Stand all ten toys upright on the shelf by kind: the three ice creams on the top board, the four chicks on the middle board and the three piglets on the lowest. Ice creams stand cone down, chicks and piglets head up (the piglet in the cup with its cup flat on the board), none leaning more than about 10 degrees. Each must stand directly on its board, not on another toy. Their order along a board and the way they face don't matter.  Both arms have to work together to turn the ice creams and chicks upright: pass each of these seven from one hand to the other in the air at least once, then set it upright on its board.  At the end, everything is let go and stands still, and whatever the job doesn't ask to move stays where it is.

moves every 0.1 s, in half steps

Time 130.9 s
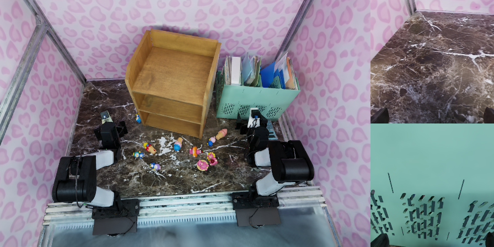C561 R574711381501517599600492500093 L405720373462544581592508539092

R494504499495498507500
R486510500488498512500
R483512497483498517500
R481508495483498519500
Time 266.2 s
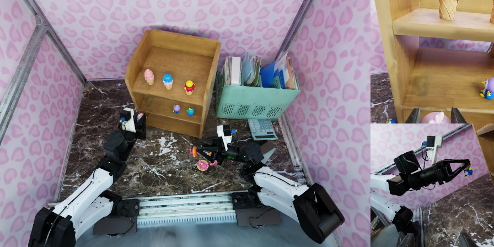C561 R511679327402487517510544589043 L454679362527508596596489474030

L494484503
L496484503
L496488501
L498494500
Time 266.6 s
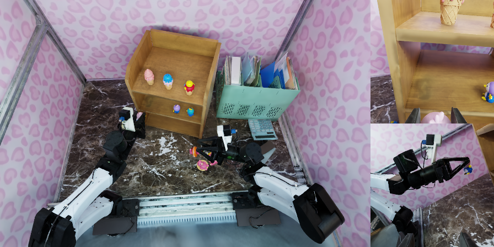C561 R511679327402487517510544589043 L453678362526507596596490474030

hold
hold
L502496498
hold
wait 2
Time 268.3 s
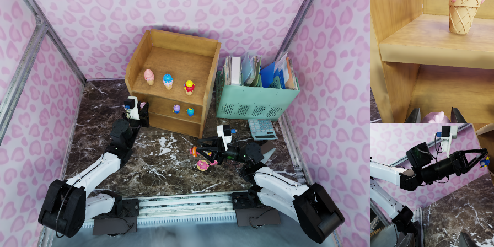C561 R511679327402487517510544589043 L455678376524505597597490476030

L520504555506504497490
L522508555506504499490
L519516548
L515524538504502499490
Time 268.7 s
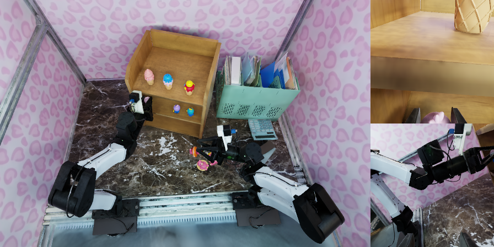C561 R511679327402487517510544589043 L458681384524505597597490476030

L509536519500502500490
L505542507
L502534502500502500490
L502536498
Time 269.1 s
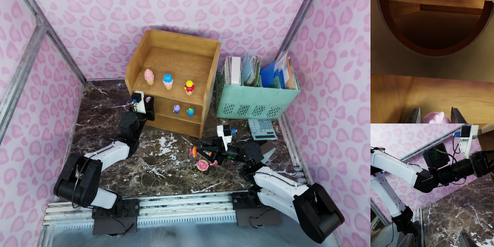C561 R511679327402487517510544589043 L459685387524505597597490476030

L501532496
L501526496
L501526496
L501526496
L501526496
L501526496
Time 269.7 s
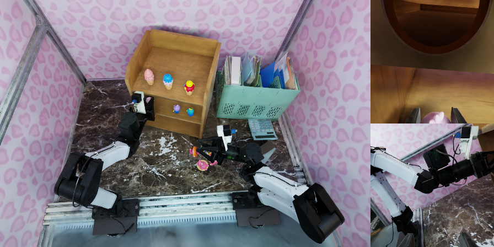C561 R511679327402487517510544589043 L459685387524504597597490476030

L501526496
L501524496
L501518496
L502508498
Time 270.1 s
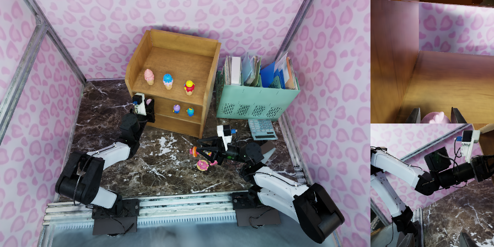C561 R511679327402487517510544589043 L459688386525506597597490476030

hold
hold
hold
hold
L500502500498500500515
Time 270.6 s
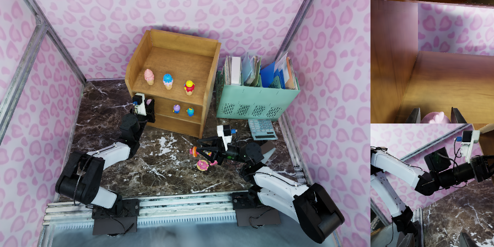C561 R511679327402487517510544589043 L459688386525506597596490475030

L500502500498500500515
L500502500498500500513
hold
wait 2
L498502498
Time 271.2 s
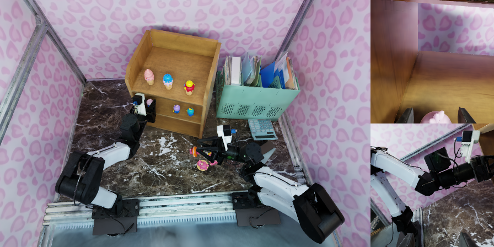C561 R511679327402487517510544589043 L459688386525506597596490475043

hold
L497506492496500501500
L498510488494498501500
L496506476
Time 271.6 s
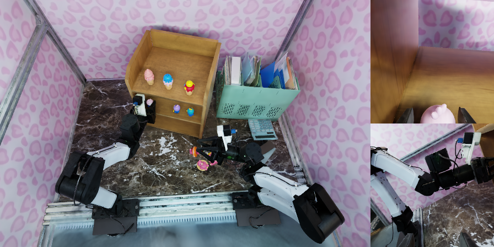C561 R511679327402487517510544589043 L459691385525509596597490476043

L492498467
L488488455498496500500
L487484448
L485482436496496501500
